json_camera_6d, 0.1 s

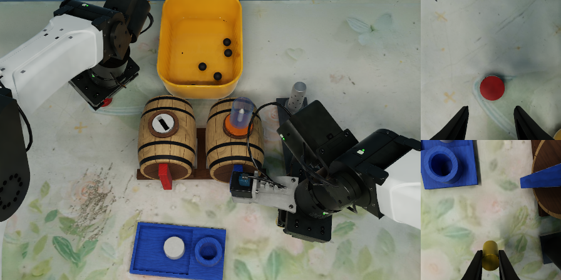R 115 118 677, -28 40 87, 17 -88 45, 19. L -200 -96 809, -29 18 94, 67 -66 34, 54. Camera 730, 0 -46 -89
{"right": {"position": [0.115, 0.118, 0.677], "rotation": [-0.946, -0.274, -0.173, 0.171, -0.875, 0.452], "gripper": 0.019}, "left": {"position": [-0.200, -0.096, 0.809], "rotation": [-0.678, -0.732, -0.070, 0.674, -0.657, 0.337], "gripper": 0.054}}

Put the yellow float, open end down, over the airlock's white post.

{"right": {"position": [0.102, 0.051, 0.643], "rotation": [-0.874, -0.485, -0.032, 0.430, -0.802, 0.414], "gripper": 0.013}, "left": {"position": [-0.200, -0.096, 0.809], "rotation": [-0.678, -0.732, -0.071, 0.674, -0.658, 0.336], "gripper": 0.054}}
